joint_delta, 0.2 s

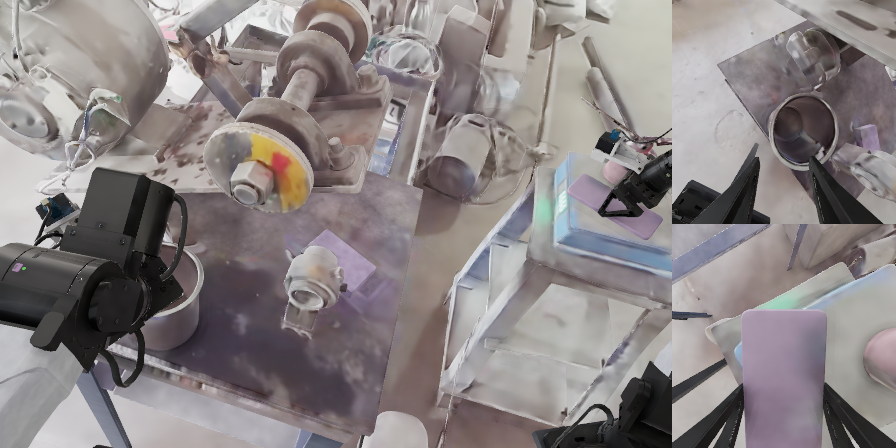R joints -34 131 105 -56 -18 -70, 423 -534 41, 29 18 -94, 60 -80 3, 76. L joints -19 45 47 -62 -19 -48, 202 299 183, 56 16 -82, 50 -85 18, 54. Camera -122 153 666, 64 -16 -75, -16 -98 8

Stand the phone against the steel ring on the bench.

R498462481484465493485 L500500500500500500501
